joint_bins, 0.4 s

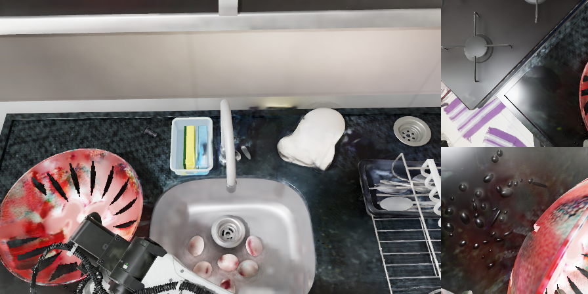R joints 60 126 108 -43 -6 -87, 257 249 109, 15 47 -87, 48 73 48, 56. L joints 61 93 116 -84 4 16, 184 530 330, 30 39 -87, 70 -71 -7, 93. Camera 77 19 912, 49 0 -87, -2 -100 -1

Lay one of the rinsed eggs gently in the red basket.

118 92 110 109 140 156 152 128 128 128 128 128 128 255
